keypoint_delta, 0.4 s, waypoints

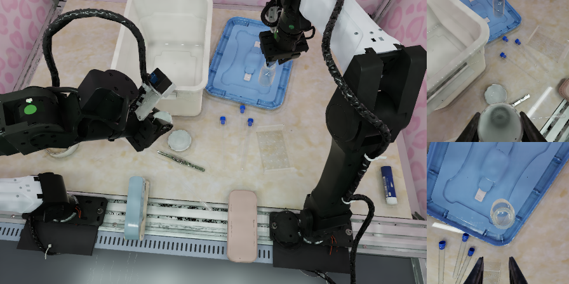R 161 558 481, -4 99 16, 98 0 21, 29. L -110 516 283, 52 73 44, 66 -1 -75, 43. Camera 704, 0 91 41, 100 0 0

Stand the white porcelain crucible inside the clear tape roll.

R426453368502502474480501504 L353495502441511550493509479
